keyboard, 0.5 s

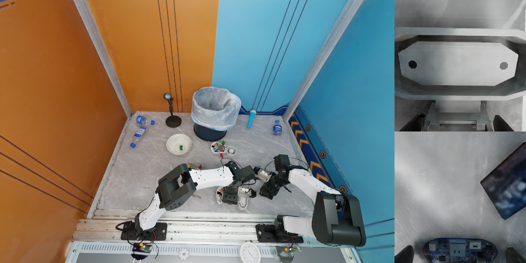R 373 850 319, -14 99 10, 65 1 76, 86. L 178 839 273, 14 99 -4, -21 -1 -98, 69. Camera 865, 1 77 64, 100 -1 0

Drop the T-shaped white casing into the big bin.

R> a3 r15 i1 q1 j2 L> a21 r62 w43 i4 q6 l10 x41
